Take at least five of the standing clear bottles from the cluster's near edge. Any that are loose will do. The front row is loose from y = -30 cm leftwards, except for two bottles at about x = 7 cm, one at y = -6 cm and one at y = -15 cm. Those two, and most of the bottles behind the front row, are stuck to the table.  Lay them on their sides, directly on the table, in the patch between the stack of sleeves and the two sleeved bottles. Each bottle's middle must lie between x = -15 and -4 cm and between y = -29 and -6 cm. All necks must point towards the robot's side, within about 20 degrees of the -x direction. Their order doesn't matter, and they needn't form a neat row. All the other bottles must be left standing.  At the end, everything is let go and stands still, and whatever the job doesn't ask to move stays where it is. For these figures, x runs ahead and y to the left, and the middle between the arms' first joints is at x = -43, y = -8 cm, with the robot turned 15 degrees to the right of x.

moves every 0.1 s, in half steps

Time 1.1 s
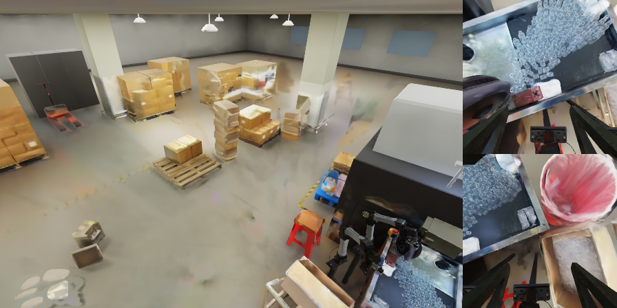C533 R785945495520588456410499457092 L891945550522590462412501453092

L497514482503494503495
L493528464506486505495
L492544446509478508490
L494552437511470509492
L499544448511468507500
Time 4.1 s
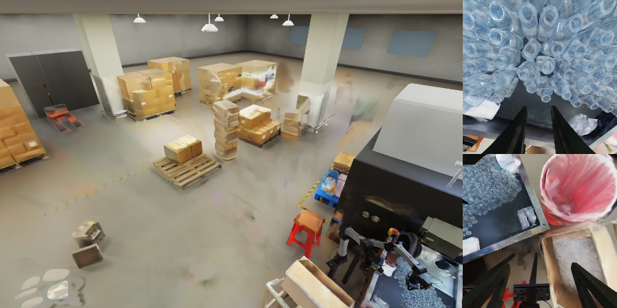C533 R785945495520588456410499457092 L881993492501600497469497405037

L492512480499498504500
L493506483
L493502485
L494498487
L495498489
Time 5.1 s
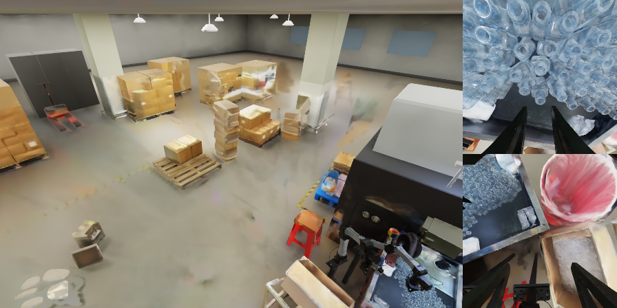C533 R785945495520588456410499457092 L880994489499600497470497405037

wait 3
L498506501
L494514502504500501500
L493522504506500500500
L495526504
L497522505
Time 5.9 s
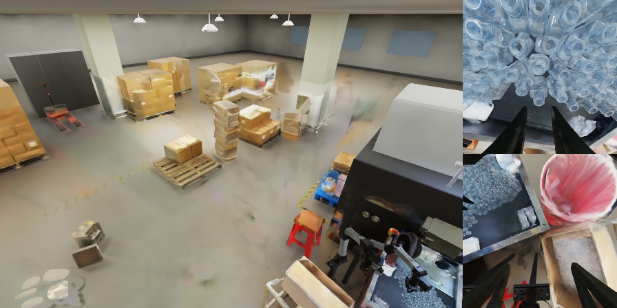C533 R785945495520588456410499457092 L879996489499600498470498405037

L500522506
L499520504
L499516504
L501514504
L501514502
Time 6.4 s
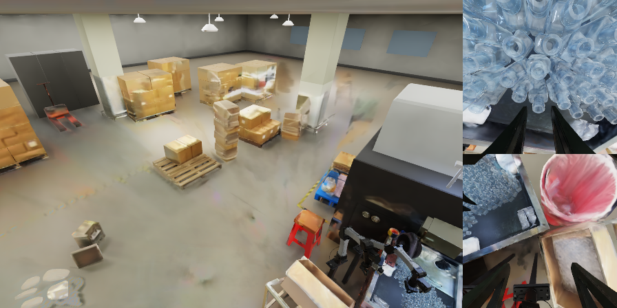C533 R785945495520588456410499457092 L879999489499600499470498405037

L501512502
L501512502
L501512504
L501512504
L501512504
L501512504
L500512506
L499508504
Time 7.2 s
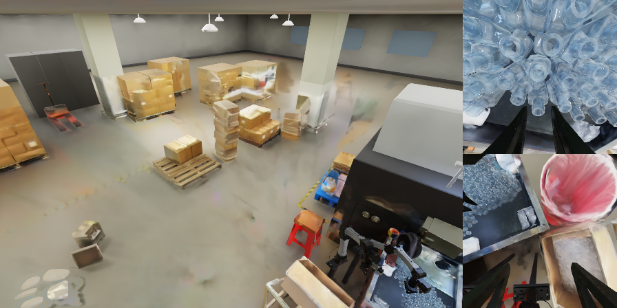C533 R785945495520588456410499457092 L879999489499600499470499405037

hold
hold
hold
L500498500500500500495
L502498499500500500495
L502498499500500500490
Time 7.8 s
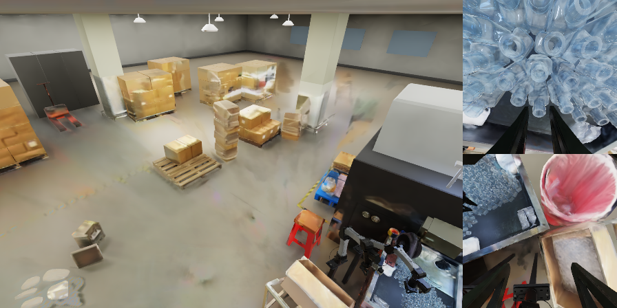C533 R785945495520588456410499457092 L879999489499600499470499405030

L502498499500500500490
L502498499500500500490
L501498498500500500490
L501496498498500501490
L501496498498500501491
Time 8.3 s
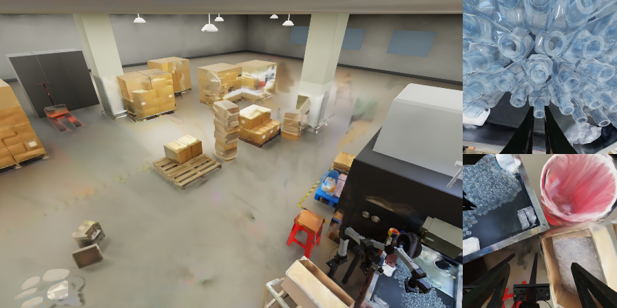C533 R785945495520588456410499457092 L879999489498600500470499405016

L501496498498500501492
L500496500498500501493
L499496498498500501495
L500496500500500500495
L498486501498500501505
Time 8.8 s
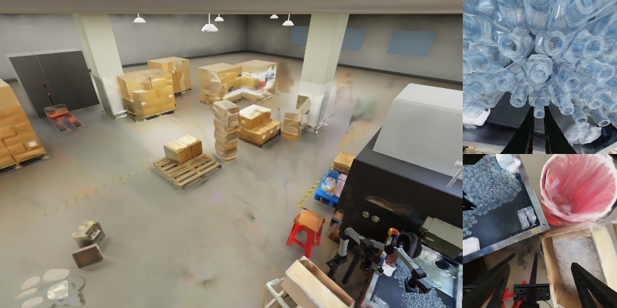C533 R785945495520588456410499457092 L879999489498600500470499405016

L498476499
L484470511494500493500
L473466521492500486500
L449464540492502475500
L433454549490504466500
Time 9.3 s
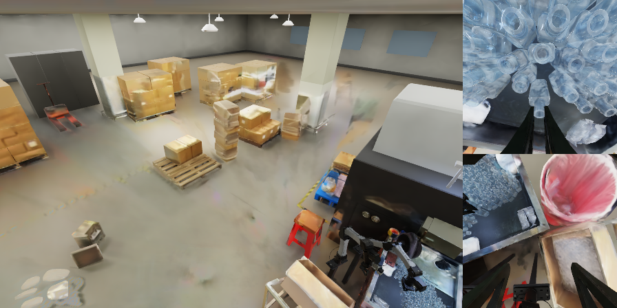C533 R785945495520588456410499457092 L873999492504600497468499405016

L429460534486512460500
L435468520487516456500
L444478502487520456500
L449484497487522458500
L452484494485524458500
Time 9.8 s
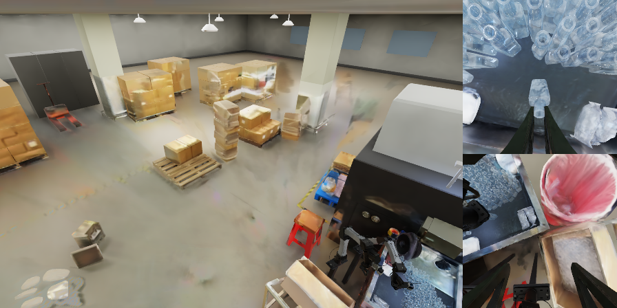C533 R785945495520588456410499457092 L855999492525596486453500412016

L454480493483526457500
L455480495479526458507
L457482496477528459500
L461486501475526459500
L464488505475526459500
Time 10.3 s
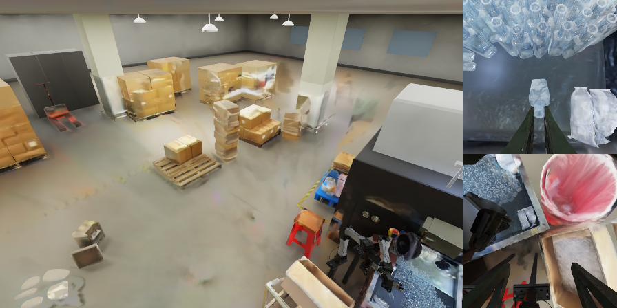C533 R785945495520588456410499457092 L841999488539585465436497423016

L466494510478524461509
L466498512479522465500
L479506519491514478500
L488516529503508489500
L488524531516504506500
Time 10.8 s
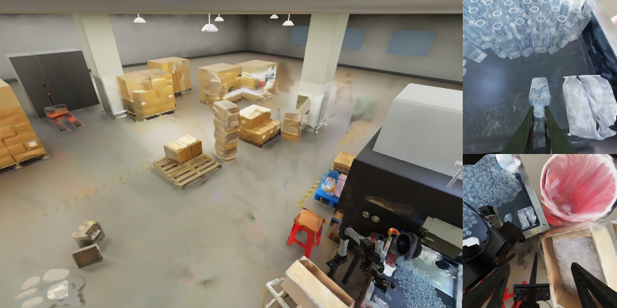C533 R785945495520588456410499457092 L834999489546575453428500431016

L482536537527504519500
L477544534533504528500
L474546525530502531500
L475550516528502529500
L479548515521502523500
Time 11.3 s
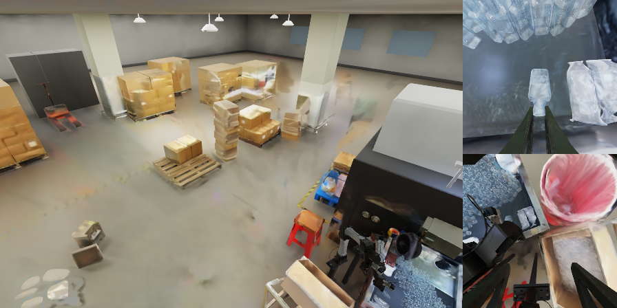C533 R785945495520588456410499457092 L832999493537586464427503432017

L481548512521502521500
L484544509520500519500
L487542506518500520500
L487540506518500518500
L490538507518500518500
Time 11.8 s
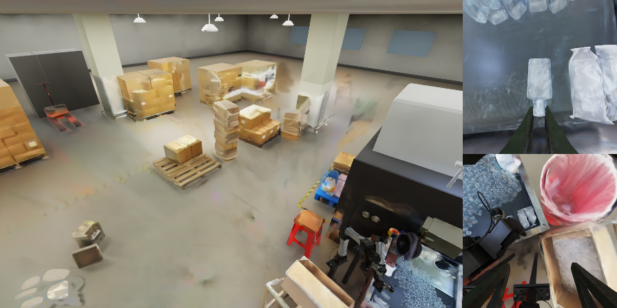C533 R785945495520588456410499457092 L829999494529591472427503432017

L491536505515500514500
L495528504512500511500
L497522505509500508500
L499516504506500507500
L499514504506500505500
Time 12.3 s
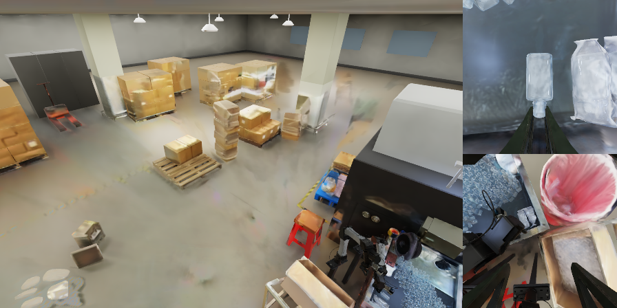C533 R785945495520588456410499457092 L828999494526594476427502432017

L501514504506500505500
L501512504505500503500
L501512504
L501510504
L502510506
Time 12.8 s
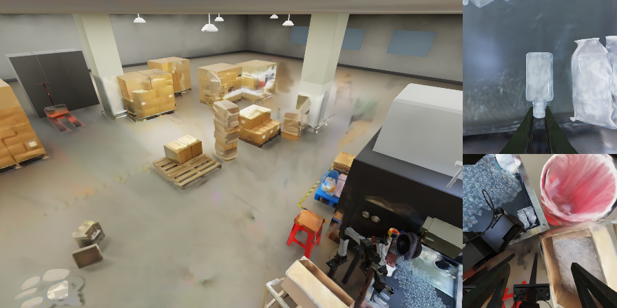C533 R785945495520588456410499457092 L828999494524594476427502432017

L502508506
L502508506
L502508506
L502508506
L502508506
L501508504
L502506506
L502508506
L501506504
L502506506
L501506504502500499523
L501506504502500499523
L497502505501500502513
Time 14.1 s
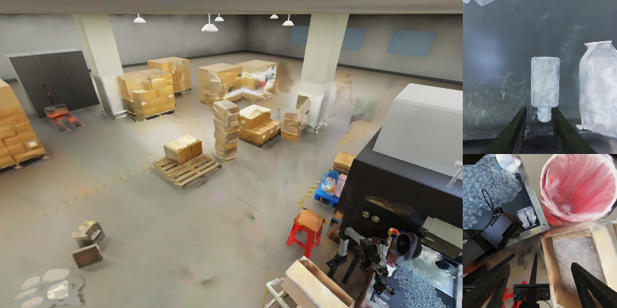C533 R785945495520588456410499457092 L830999494525594478428503431039

L488494502
L489494503
L489494503
L487482504
L482472503
L480456502
L479442498
L479418494494504502500
